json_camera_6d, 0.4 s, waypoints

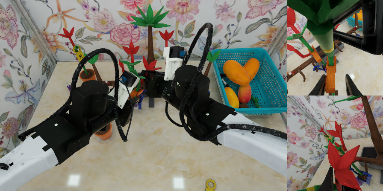R 10 -66 562, -59 -51 62, 73 -1 69, 9. L -36 6 565, 53 -34 78, 76 59 -27, 34. Camera 710, -5 -59 -80
{"right": {"position": [0.010, -0.066, 0.562], "rotation": [0.345, -0.859, -0.378, 0.727, -0.010, 0.687], "gripper": 0.009}, "left": {"position": [-0.036, 0.006, 0.565], "rotation": [0.370, -0.733, -0.570, 0.762, 0.590, -0.265], "gripper": 0.034}}

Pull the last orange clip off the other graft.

{"right": {"position": [0.010, -0.067, 0.562], "rotation": [0.346, -0.858, -0.379, 0.727, -0.010, 0.687], "gripper": 0.000}, "left": {"position": [-0.039, 0.007, 0.567], "rotation": [0.366, -0.740, -0.565, 0.773, 0.580, -0.258], "gripper": 0.034}}
